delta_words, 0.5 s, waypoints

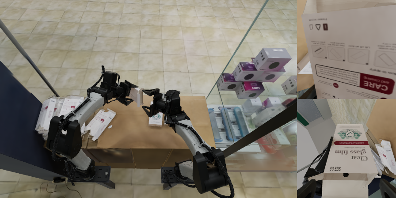R -4 721 459, -78 29 55, -2 87 -49, 93. L -62 757 521, 71 60 38, 28 -73 62, 77. Camera 943, 2 84 54, 100 -2 0

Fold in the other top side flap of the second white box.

R up 3 tipaway 0 open 1 L up 1 away 1 tipaway 0 close 2
